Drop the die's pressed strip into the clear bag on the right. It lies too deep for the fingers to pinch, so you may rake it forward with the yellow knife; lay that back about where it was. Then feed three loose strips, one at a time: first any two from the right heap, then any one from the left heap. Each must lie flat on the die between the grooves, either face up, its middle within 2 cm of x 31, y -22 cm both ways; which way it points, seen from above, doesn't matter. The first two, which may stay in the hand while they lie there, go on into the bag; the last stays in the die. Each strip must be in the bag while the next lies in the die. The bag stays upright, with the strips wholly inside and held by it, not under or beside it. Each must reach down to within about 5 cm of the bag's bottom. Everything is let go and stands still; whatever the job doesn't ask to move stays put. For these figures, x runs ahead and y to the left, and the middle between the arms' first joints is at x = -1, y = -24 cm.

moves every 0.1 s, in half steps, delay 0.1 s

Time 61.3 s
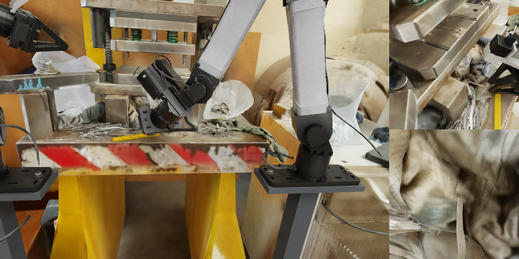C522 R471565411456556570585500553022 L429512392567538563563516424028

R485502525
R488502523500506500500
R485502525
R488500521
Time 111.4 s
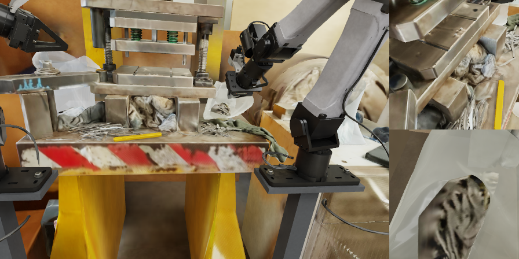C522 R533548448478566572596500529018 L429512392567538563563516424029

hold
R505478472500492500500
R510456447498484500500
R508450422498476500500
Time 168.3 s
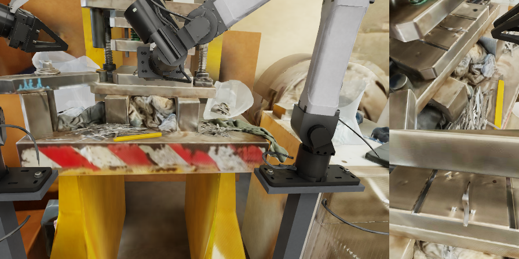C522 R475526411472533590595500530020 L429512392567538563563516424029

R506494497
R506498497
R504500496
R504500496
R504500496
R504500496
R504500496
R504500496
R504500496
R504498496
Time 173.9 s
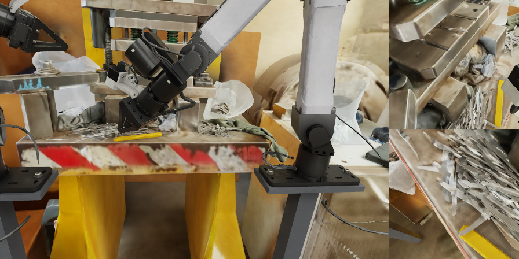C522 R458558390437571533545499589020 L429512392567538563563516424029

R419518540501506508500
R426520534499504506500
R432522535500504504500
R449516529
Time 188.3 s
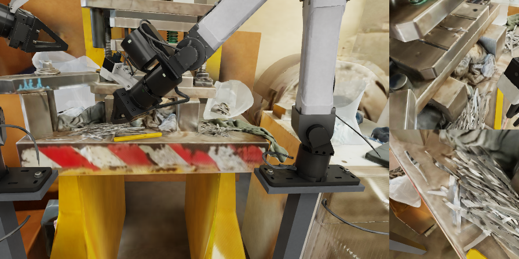C522 R454553390433566533545502589014 L429512392567538563563516424029

R498488498
R498488498
R498488500
R498486500
R498488500
R498490500
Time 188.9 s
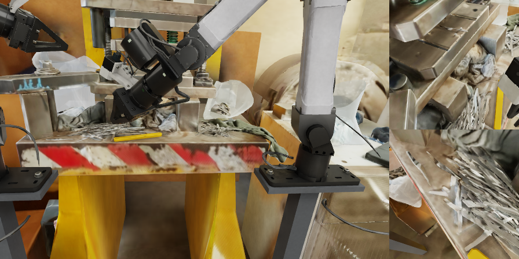C522 R454553390432566532544502590014 L429512392567538563563516424029

R498492500
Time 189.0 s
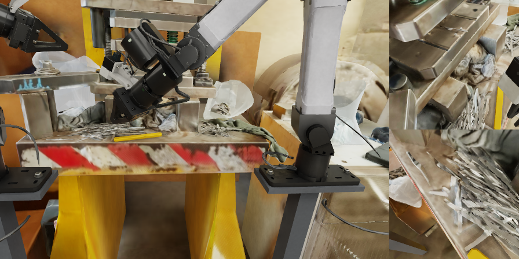C522 R454553390432566532544502590014 L429512392567538563563516424029

done
